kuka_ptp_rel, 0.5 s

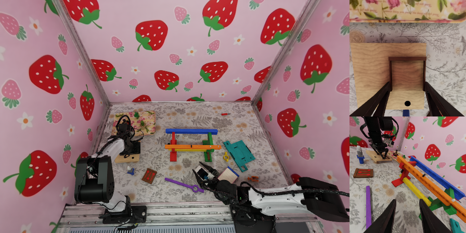R joints 77 63 10 37 39 -13, 172 -48 147, 79 57 -21, 60 -70 39, 48. L joints 2 90 51 -34 1 -2, 318 311 52, 29 -2 -96, 6 -100 4, 68. Camera -107 71 893, 63 -1 -78, -2 -100 0

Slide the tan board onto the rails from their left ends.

R: GRIP(48.3)
L: PTP_REL {A1 0.30, A2 0.04, A3 0.14, A4 -0.05, A5 0.35, A6 0.17}
L: GRIP(26.8)
